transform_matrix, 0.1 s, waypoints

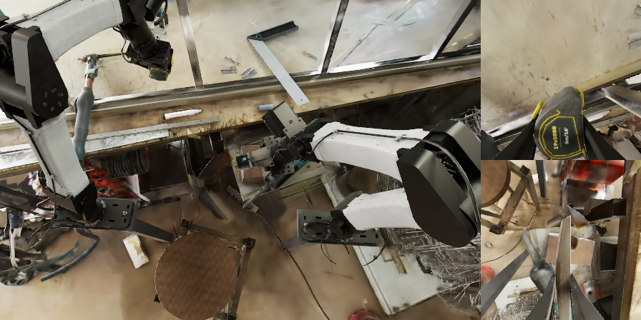R 170 -122 132, 10 36 -93, 94 27 20, 21. L 409 196 221, 17 -1 -99, -20 -98 -2, 55. Camera -101 -67 823, 37 2 -93, 6 -100 0
right matrix: -0.327 0.940 0.095 0.170 0.893 0.275 0.357 -0.122 0.309 0.202 -0.929 0.132; gripper: 0.021
left matrix: 0.966 -0.200 0.166 0.409 -0.201 -0.980 -0.009 0.196 0.165 -0.024 -0.986 0.221; gripper: 0.055

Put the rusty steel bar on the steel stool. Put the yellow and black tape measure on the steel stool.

right matrix: -0.285 0.956 0.063 0.134 0.892 0.241 0.382 -0.100 0.350 0.165 -0.922 0.145; gripper: 0.000
left matrix: 0.936 -0.276 0.216 0.379 -0.271 -0.961 -0.053 0.197 0.222 -0.009 -0.975 0.247; gripper: 0.014
